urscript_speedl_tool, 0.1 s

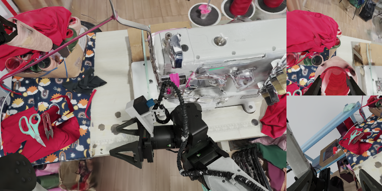R -71 470 81, -99 13 -3, 6 60 80, 79. L -330 344 319, 17 70 70, 93 -35 13, 39. Camera 649, -1 92 40, 100 1 0

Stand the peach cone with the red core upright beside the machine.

speedl(in_tool([0.032, -0.005, 0.030, 0.08, 0.18, 0.36]), a=5) # right
rq_move(39) # right
speedl(in_tool([0.012, 0.004, -0.112, -0.19, 0.11, -0.38]), a=5) # left
rq_move(255) # left
